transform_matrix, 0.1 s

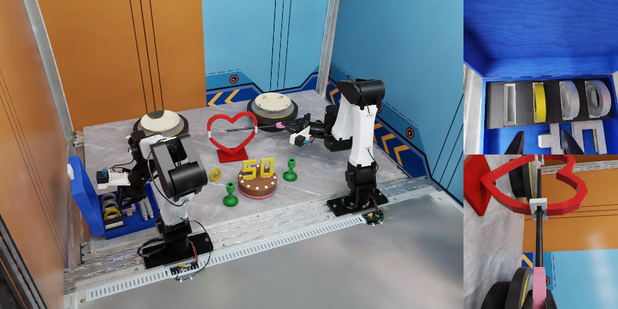R 349 -192 118, 61 79 -3, 7 -2 100, 10. L 180 437 78, 10 60 -80, 99 -1 11, 34. Camera -760 404 920, 75 -26 -60, -33 -94 0
right matrix: -0.790 0.074 0.609 0.349 0.609 -0.021 0.793 -0.192 0.072 0.997 -0.028 0.118; gripper: 0.010
left matrix: -0.059 0.994 0.096 0.180 0.802 -0.010 0.597 0.437 0.594 0.112 -0.797 0.078; gripper: 0.034

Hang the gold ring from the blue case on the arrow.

right matrix: -0.788 0.074 0.611 0.349 0.611 -0.021 0.791 -0.192 0.071 0.997 -0.029 0.118; gripper: 0.000
left matrix: -0.034 0.999 0.004 0.183 0.814 0.026 0.580 0.451 0.580 0.023 -0.814 0.056
